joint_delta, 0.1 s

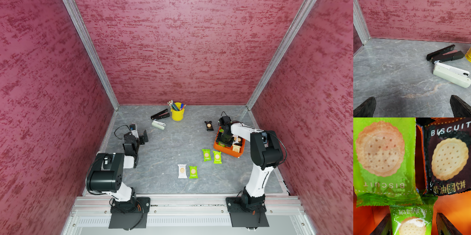R joints 10 111 71 -42 5 36, 367 -258 17, 14 -7 -99, -44 -90 1, 53. L joints 0 89 21 52 -2 -4, 397 315 115, 96 5 -28, 7 -100 5, 92. Camera -131 74 893, 64 -1 -77, -1 -100 1

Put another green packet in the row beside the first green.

R501500500500499500486 L500500500500500500501
